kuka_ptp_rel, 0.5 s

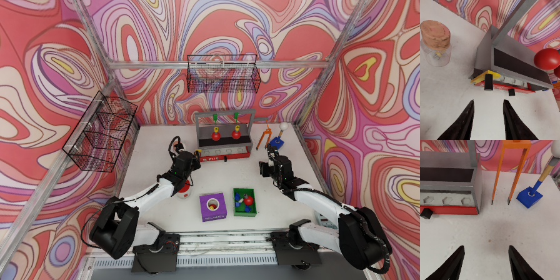R joints 18 67 28 6 11 6, 338 -229 127, 84 7 -54, 9 -100 1, 59. L joints -30 75 38 7 -12 -43, 355 145 156, 83 -23 -50, 7 -85 51, 41. Camera -140 69 891, 64 -1 -77, -2 -100 -1

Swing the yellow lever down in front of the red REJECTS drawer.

R: PTP_REL {A1 -0.21, A2 -0.05, A3 0.07, A4 -0.37, A5 -0.06, A6 0.09}
R: GRIP(59.8)
L: PTP_REL {A1 1.12, A2 7.18, A3 2.95, A4 3.89, A5 0.78, A6 1.01}
L: GRIP(41.6)
